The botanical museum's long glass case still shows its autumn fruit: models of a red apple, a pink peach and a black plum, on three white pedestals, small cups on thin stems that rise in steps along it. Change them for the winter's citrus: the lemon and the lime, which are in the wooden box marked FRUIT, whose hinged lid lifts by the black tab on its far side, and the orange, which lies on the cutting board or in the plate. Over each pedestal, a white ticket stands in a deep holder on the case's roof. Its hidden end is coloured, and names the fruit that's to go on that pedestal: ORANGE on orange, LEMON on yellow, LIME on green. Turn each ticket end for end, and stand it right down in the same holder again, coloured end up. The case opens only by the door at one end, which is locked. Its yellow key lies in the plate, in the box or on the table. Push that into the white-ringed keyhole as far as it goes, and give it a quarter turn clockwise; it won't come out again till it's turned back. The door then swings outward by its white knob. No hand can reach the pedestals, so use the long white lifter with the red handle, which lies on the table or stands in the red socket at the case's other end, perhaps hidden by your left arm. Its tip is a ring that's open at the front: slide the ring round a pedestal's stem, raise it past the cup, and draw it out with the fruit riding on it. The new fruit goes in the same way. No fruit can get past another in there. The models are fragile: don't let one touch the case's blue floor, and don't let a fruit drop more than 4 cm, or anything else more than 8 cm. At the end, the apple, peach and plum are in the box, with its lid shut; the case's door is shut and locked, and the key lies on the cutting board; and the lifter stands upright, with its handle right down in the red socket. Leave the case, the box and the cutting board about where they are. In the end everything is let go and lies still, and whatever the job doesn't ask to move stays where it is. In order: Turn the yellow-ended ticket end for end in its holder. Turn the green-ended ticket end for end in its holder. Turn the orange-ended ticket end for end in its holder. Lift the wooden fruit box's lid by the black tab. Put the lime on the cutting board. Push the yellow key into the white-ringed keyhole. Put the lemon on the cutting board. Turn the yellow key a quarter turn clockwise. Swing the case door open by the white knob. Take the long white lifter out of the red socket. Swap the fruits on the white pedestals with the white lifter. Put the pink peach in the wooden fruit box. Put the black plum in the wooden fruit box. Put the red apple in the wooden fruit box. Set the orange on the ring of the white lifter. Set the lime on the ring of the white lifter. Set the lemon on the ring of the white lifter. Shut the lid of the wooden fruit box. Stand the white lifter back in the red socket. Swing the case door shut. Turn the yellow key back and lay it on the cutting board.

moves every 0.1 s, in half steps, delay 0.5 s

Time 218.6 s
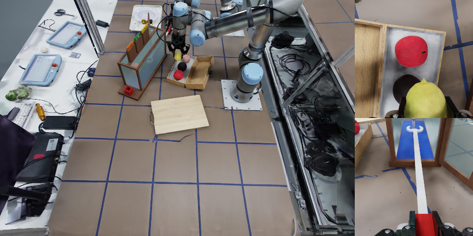C561 R485741580466555423408497539025 L504717484499600501402499521049

R572488656500492500490 L520496632498514500490
R559476606498472502490 L514498586500508500490
R546466565496456502490 L509500550
R528458507494440502490 L505500526
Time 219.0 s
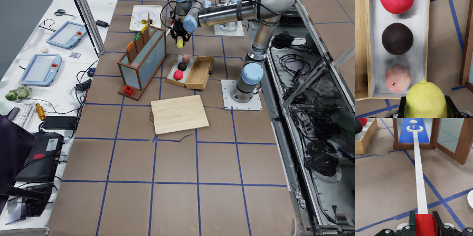C561 R495742604466555424408497539025 L508716512499600501405499531049

R513452464492428500490 L502502512
R503456448494434500490 L502502506
R499462446494444500490
R499474462496462500490
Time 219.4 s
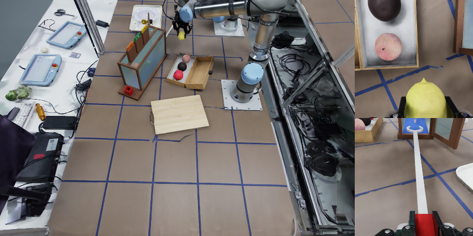C561 R504740623469555422407497535025 L510715530499600500407499537049

R499484476498476500490
R502492486498488500490
R502496494500494500490
R502498496
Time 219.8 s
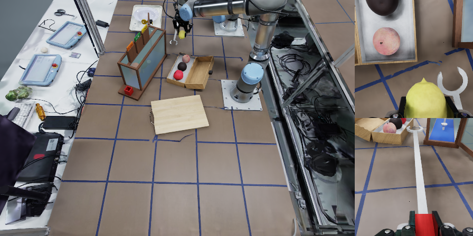C561 R506735622490553416401497510025 L511715532499600501407499537049

hold
hold
hold
hold
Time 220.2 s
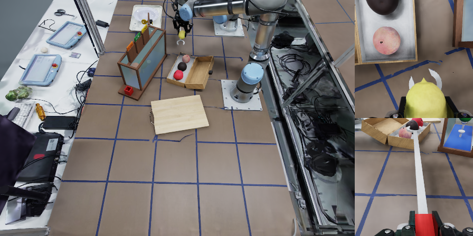C561 R506733618500552414400497498025 L511715532499600501407499537049

hold
L500514498
L500530496498500498490
L500554494
L500574492
L500570494
L500562496
L500542498
L500526498
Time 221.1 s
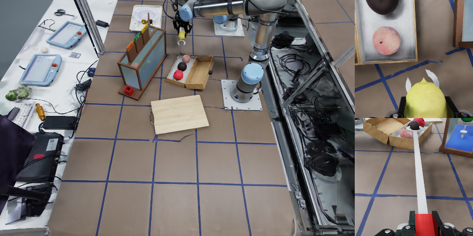C561 R506733618501552415400497497025 L511716532500600501407499537049

L498514498500502500530
L498506498500502500530
L500502498500502500530
L500498500500500500530
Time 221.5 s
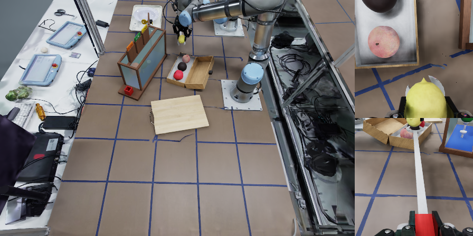C561 R506733618501552415400497497025 L511724531500600500407500537049

L500480500500500500522
L500464502500500500506
L500428500
L500394500
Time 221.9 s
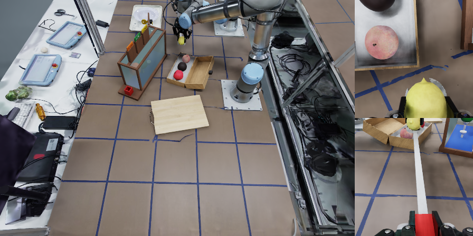C561 R506733618501552415400497497025 L511727531500600500407500537053

R498502508500506500490 L510386488500490496500
R498506516500514500490 L517386476502482492500
R497510542498532500490 L540420443504458482460
R498514566498548500490 L560452414505440474460
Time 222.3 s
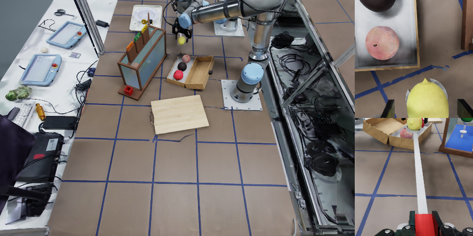C561 R506733618501552415400497497025 L511726531501600500407501538078

R494522560498562500490 L583472380507414464460
R487530548500570500490 L602482353507396456490
R485530524500562500490 L616486335509384450476
R484528504500550500490 L623486325509376446491
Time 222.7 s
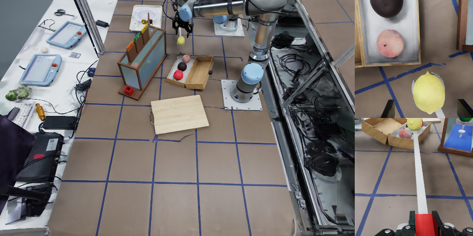C561 R506733618499552414400497499025 L512714530502600500406502535078

R488520496500532502490 L627498322508374444500
R492512494500520502490 L627508322508372444500
R496506496500510502490 L627528326510374444500
R498502498 L623544329510374444500
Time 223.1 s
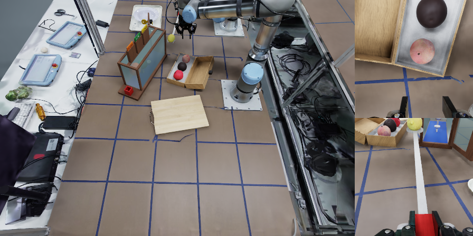C561 R505736625480551417402497522025 L520710516515599505401515504042

L618562339511380448500
L612574347509386450500
L598574369509400456500
L585568388507412462500
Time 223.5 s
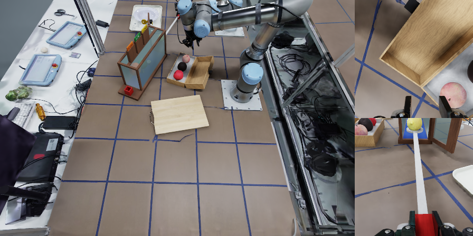C561 R504739625466551421407497538025 L534710494531593520418537457037

L566554416505434472500
L548540437503450478500
L531524461502468486500
L517512478502480492500
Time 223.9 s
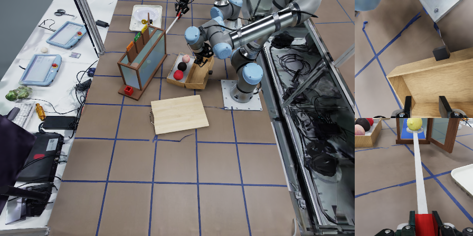C561 R503739625465551422408496539025 L549717473535584541458553426037

L510504490500490496500
L504500496
hold
hold
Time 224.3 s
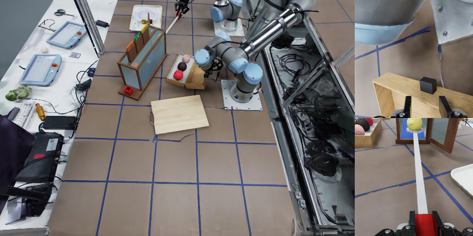C561 R503739625465551422408496539025 L557724461532578553490559420037

hold
hold
hold
hold
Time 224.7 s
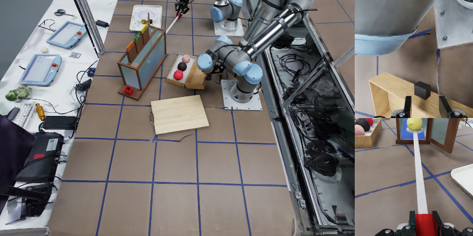C561 R503739625465551422408496539025 L559726459530578555496559419037

hold
R498502486 L506514510
R497504474 L513530520
R486504440 L523558541500498500500
R476504411 L534582559
R459502377 L534582559
R446500353 L532576555
R437500336 L523554539
R433500326 L515534526
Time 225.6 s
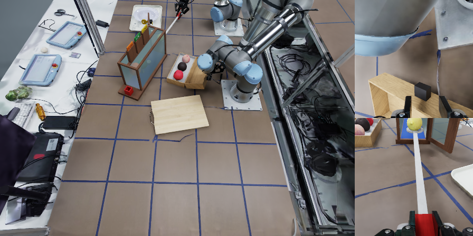C561 R503739624465551422408496539025 L559727460530578555496559419037

R433500324 L506506514498494498500
R435500326 L500484508496488496500
R444496347 L488444506486472494500
R452494367 L478410509476460491500
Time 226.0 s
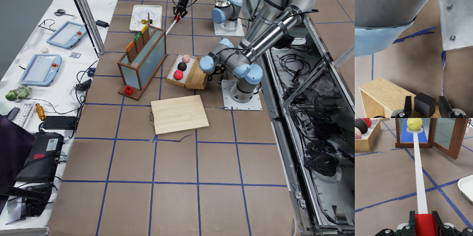C561 R499739612465551422408496539025 L563736467530578555497559419037

R465492397500500498490 L452384515460450491500
R472492419 L433366522448444491500
R481494447 L405368531436448494500
R487496466 L383374537428452496500
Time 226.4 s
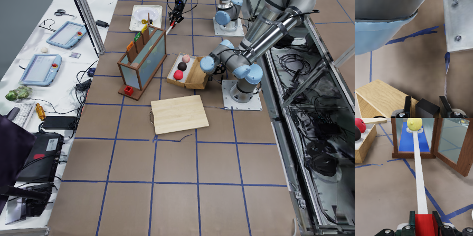C561 R490740591465552422408496539025 L564737469529578555499558419037

R494506482 L361394544420462500500
R498514492 L345414550414472502500
R500526496 L333440555410484504500
R500534498502500500490 L326462559408496505500
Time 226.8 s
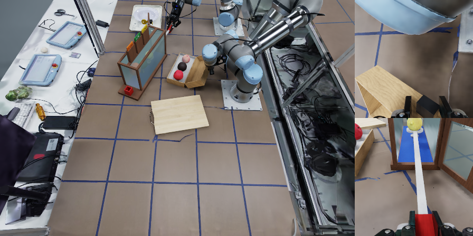C561 R485739578465552422408497539025 L559725470523585548517545412037

R500540498 L322488561410510504500
R502544498 L320510563412520504500
R502544498502500498490 L324538561416534502500
R502540498 L330560559420544500500
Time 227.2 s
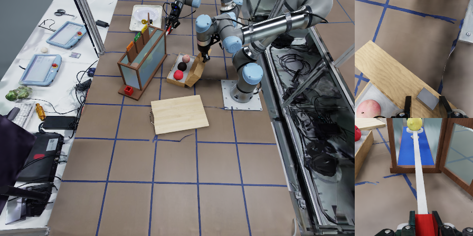C561 R484739575465552422408497539025 L544712474519596521533514407037

R502530498 L343590554428556496500
R502520498 L357610550434564494500
R508512514 L383626541446568489500
R513506530 L405634533456570487500
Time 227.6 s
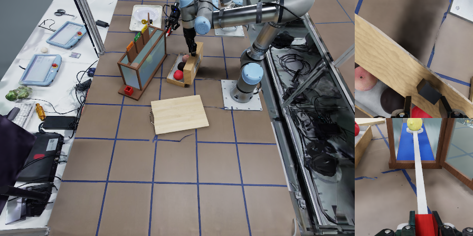C561 R484743575465552422408496539025 L526708479518598488532483407037

R530502573 L433626524470564487500
R547500611 L454614515478556487500
R562496650 L472594511486546486500
R575496676 L484576504490536488500
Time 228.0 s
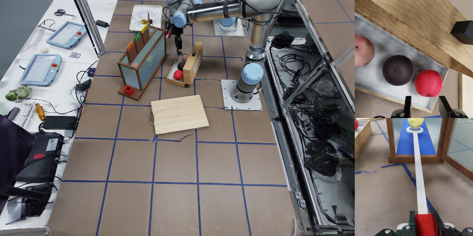C561 R484747575465553423408497539025 L504717486512586451511450414037

R583494692 L492552502494524492500
R587494700 L496534500496514494500
R583492692 L500508514498508496500
R579492682 L503486528
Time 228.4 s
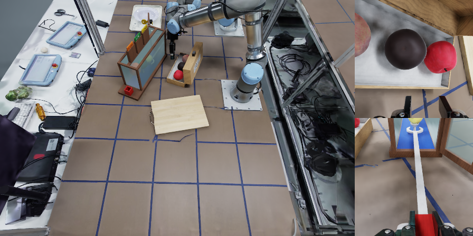C561 R487748582466553423408497539025 L494732489501578437487438423037

R566474650 L505448552
R553458623 L506416570
R532412577 L505380554
R513372538 L503352530
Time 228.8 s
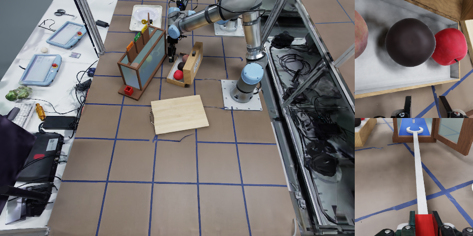C561 R496749605466554423408497539025 L493739490496576435476436427037

R500348514 L502364512
R494336498 L502384502
R494358494 L502420500
R494384492 L500452500
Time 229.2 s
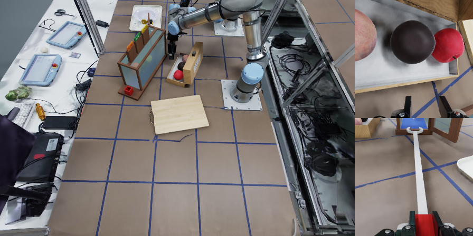C561 R504746624466553423408497539025 L493734495496576435474436428037

R496422494 L500474500
R498452496 L500488500
R500472498 L500494500
R500486498
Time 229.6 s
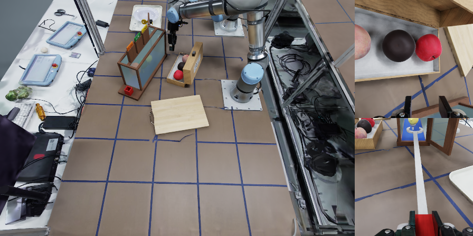C561 R505731627466553423408497539025 L493718498496576435474436428037

R500492498
hold
hold
hold
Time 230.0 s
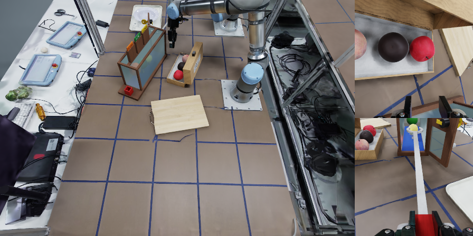C561 R504720627466553423408497539025 L493714498496576435474436428037

R500504500
R500504500
R500504500
R502504500
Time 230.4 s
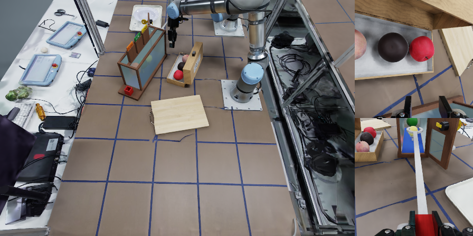C561 R504718626465553423408497539025 L493713498496576435474436428037

hold
hold
hold
hold
hold
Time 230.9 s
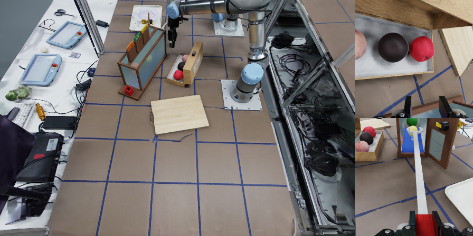C561 R504718627465553423408497539025 L493713498496576435474436428037

L510494494504496500500
L518486490508490502500
L541462477522478501500
L563440466532466503500
L593420451548450503500
L614408439558436502500
L630410432566426504500
L640416428572422504500
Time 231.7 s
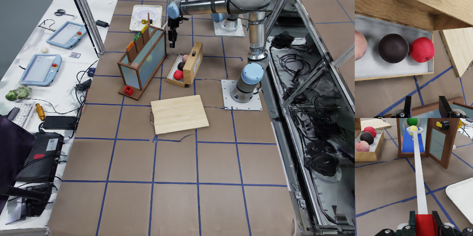C561 R504719626466553423408497539025 L494713497497577436475437426037

L632434434568426504500
L620450441562432504500
L595466455548446503500
L571478466536460503500
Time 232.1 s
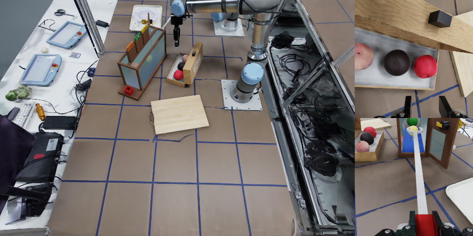C561 R504718626466553423408497539025 L504704492507587451491451413037

L545486479524474501500
L528492487514484500500
L514496494508492500500
L508498498
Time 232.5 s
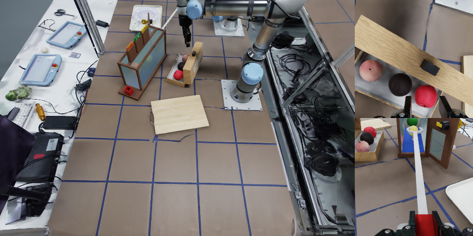C561 R504718626466553423408497539025 L518696484516596477517475405037

hold
hold
hold
hold
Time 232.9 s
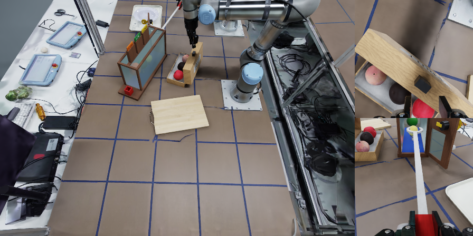C561 R504718627465553423408497539025 L526693480517598494533489406037

hold
hold
L502516500
L504534500
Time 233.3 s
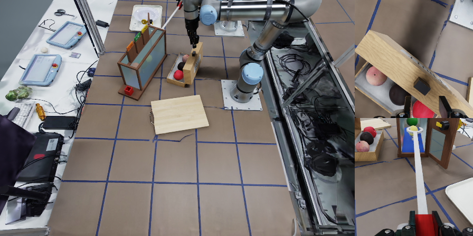C561 R504718627465553423408497539025 L527693480517598496534490406037

L510566500
L516594500
L516594500
L516586500
L510560500
L506538500
L490522504492500500500
L476510509486502500500
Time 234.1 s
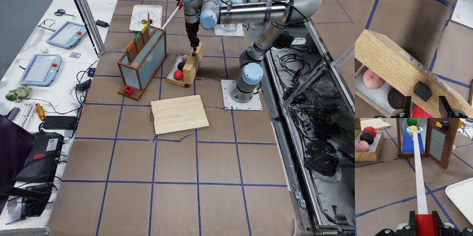C561 R504718627465553423408497539025 L528700480517598496534490406037

L444508516470506501500
L417506524458510501500
L397516531450518499500
L387526535444524500500
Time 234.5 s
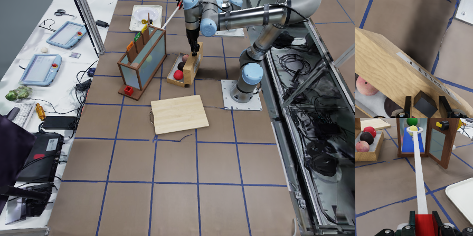C561 R504718627465553423408497539025 L530708480517598496534490406037

L383540537444532498500
L385552537446536497500
L391568535450542495500
L397580533452546493500
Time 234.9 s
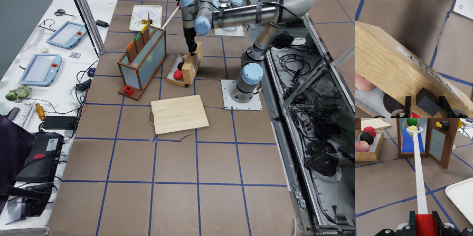C561 R504718627465553423408497539025 L525709481517597485532481407037

L409592531458550493500
L419598526464554491500
L437594522472550491500
L450588517478546491500
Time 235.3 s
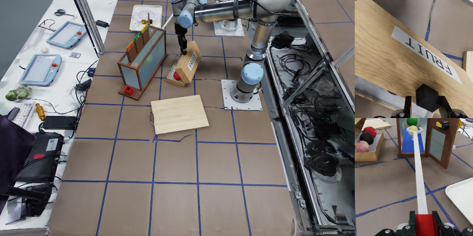C561 R504718627465553423408497539025 L513712484515592465522462410037

L462582513484542490500
L472578511488540490500
L480568507490534490500
L486560506492530490500
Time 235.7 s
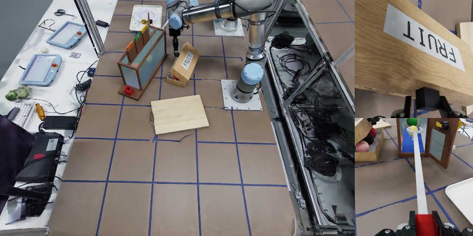C561 R504718627465553423408497539025 L500723488508582444502443418037

L492542504496520494500
L494528502498514496500
L498504516498508498500
L501484530
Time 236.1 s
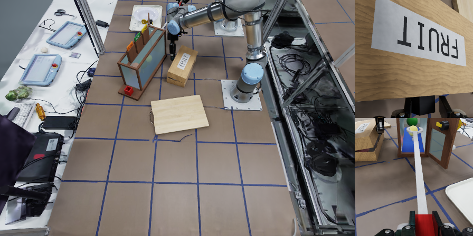C561 R504718627465553423408497539025 L495733490500578437485438423037

L503446552
L504414572
L503378554
L501350532
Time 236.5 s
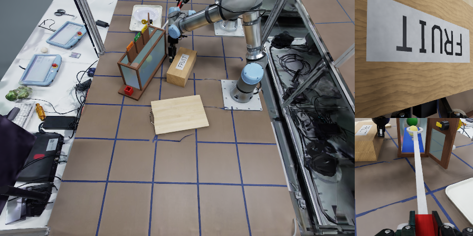C561 R504718627465553423408497539025 L494739490496576435475436427037

L500362514
L500382504
L500418502
L500450502
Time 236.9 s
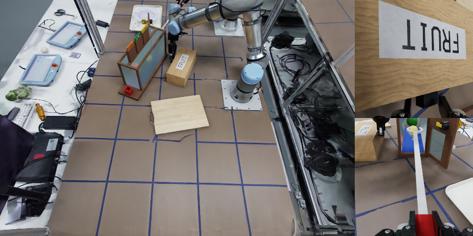C561 R504718627465553423408497539025 L494734495496576435474436428037

L500472502
L498486502
L498492502
L498494502
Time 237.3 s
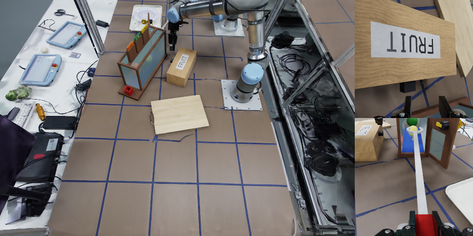C561 R504718627465553423408497539025 L494718498496576435474436428037

L498496502
hold
hold
hold
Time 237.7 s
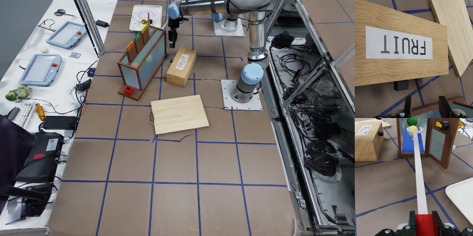C561 R504718627465553423408497539025 L494714498496576435474436428037

hold
hold
R498484498
R498468498
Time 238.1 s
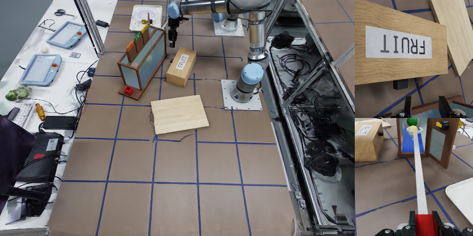C561 R504718626465553423408497539025 L494713498495576435474436428037

R498420500502500500490
R498376504
R494348490 L502488498504496500500
R491332476502502502490 L504476498506490502500
R480350443498508504490 L508438494516478504500
R470370415496514506490 L512404492524466505500
R459412385492520508490 L516362486534450509500
R452446363490524508490 L521330481542440511500
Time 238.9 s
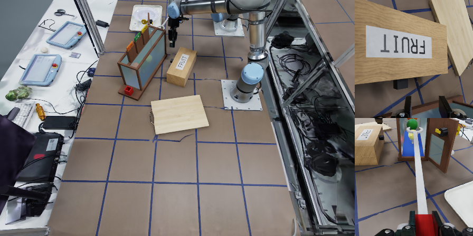C561 R504711626466553423408497539025 L494713498495576435474436428037

R448470349488526510490 L525306477548432513500
R446482343488526510490 L527290473552428513500
R446486339486526510490 L514298504552426513500
R448486341486526510490 L501308534552426513500
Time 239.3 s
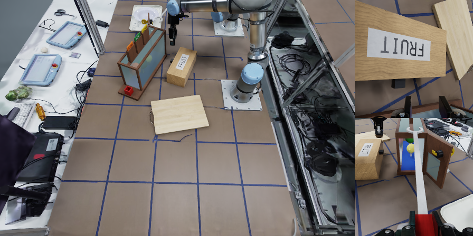C561 R502693621463553424409496541025 L495707498499579439481440422037

R463486373488520508490 L497360538540444509500
R465486377488520508490 L474394583536450509500
R475486403490514506490 L478434571524466505500
R469488397490516506490 L459450607524466505500
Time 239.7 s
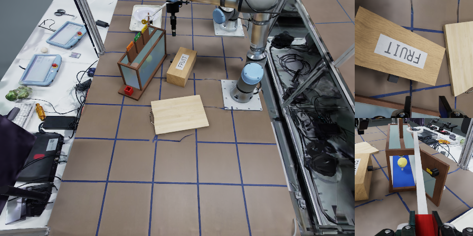C561 R496689607454549426414495550025 L497689496508588453502453412037

R478490417492514506490 L466470587518476504500
R469490401492516506490 L453474617518474504500
R463492383492520506490 L444478642520472505500
R454492363492524506490 L433476668524466505500
